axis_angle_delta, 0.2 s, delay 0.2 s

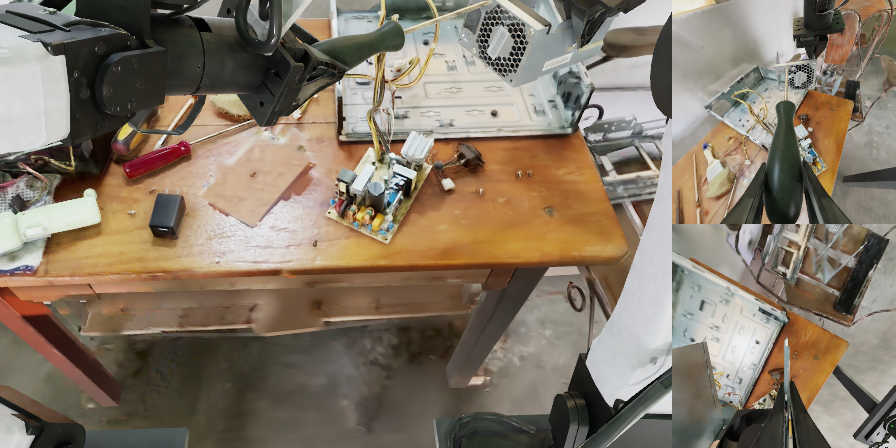R 411 -297 187, 11 -24 -96, -89 -46 1, 3. L 326 -11 224, 52 -73 -44, -84 -52 -13, 33. Camera -82 -1 542, 57 -4 -82, -4 -100 2

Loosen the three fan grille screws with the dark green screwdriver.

right position: -0.2 0.6 -0.2; rotation: 0.50 0.31 0.81 1.8; gripper: 0.0
left position: 0.3 -0.7 0.4; rotation: -0.54 0.84 -0.03 27.8; gripper: 0.0
